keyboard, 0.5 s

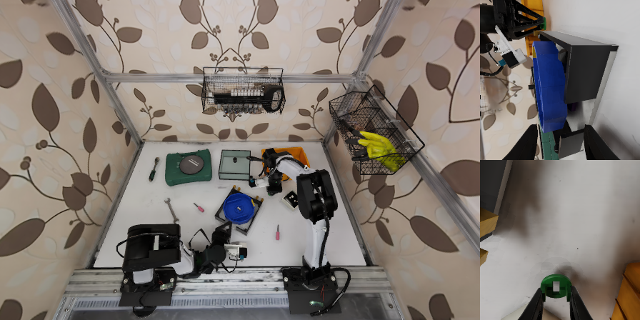R 157 849 493, 0 100 -1, 1 1 100, 28. L -46 833 306, 40 30 87, -10 95 -29, 47. Camera 885, 0 78 63, 100 0 0

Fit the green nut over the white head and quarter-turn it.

R> a40 r49 s25 e12 x7 L> f1 x1
